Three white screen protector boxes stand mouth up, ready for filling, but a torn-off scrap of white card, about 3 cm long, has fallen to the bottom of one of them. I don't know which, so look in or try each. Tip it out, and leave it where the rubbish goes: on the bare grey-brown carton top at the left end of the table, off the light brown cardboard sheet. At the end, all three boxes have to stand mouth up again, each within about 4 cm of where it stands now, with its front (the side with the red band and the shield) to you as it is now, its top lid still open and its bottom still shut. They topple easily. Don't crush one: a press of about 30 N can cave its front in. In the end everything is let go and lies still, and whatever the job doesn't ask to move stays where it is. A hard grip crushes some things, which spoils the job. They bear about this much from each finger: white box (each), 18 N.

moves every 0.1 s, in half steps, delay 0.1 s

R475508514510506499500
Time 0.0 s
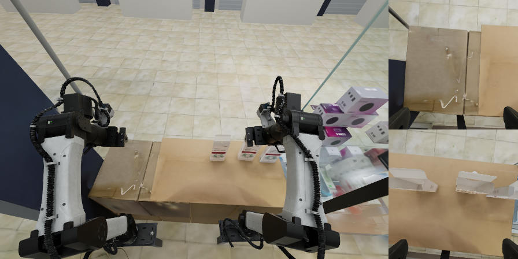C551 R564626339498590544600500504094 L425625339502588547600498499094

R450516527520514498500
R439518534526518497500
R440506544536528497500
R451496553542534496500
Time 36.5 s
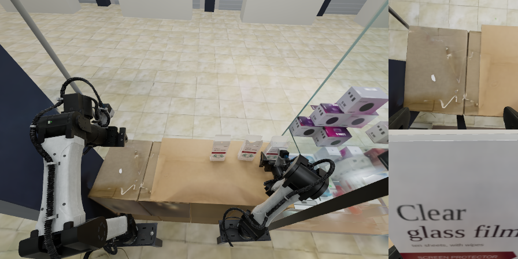C551 R605682355506517598600501494094 L425625340502588547600498499094

R498488462500510502500
R500478456502512500500
R499472452502512498500
R500442458509512489500
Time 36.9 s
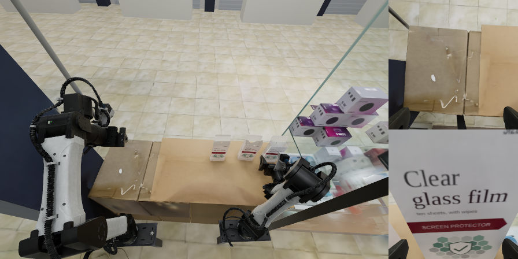C551 R604683350509519598599504490094 L425625340502588547600498499094

R501416464516510480500
R498430478514506483500
R496460484507504489500
R495486490
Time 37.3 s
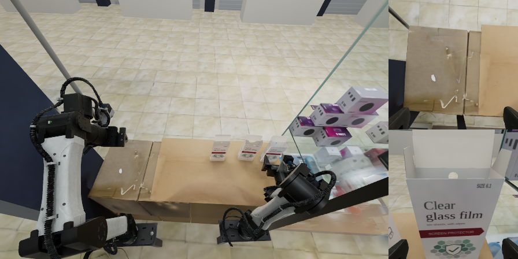C551 R605673346514512598599497486094 L425625340502588547600498499094

R495492490
R495492490
R495492490
R497494492
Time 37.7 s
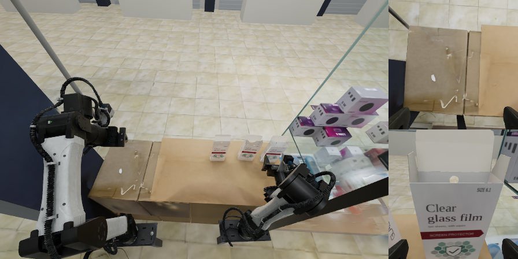C551 R604671345515511598599495486094 L425625340502588547600498499094

R499500494
R500506496
R500508498
R500506498
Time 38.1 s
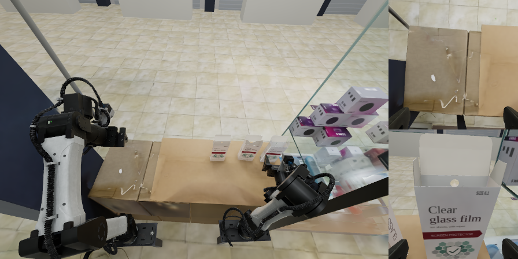C551 R604671345515511598599495485094 L425625340502588547600498499094

R500504500
hold
hold
hold
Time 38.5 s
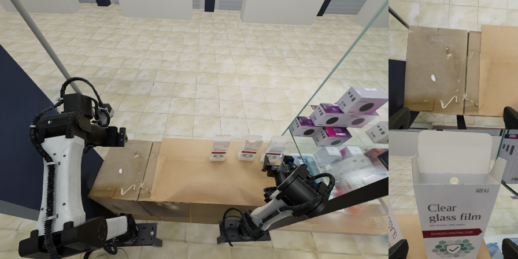C551 R604671345515511598599495485094 L425625340502588547600498499094

hold
hold
hold
hold
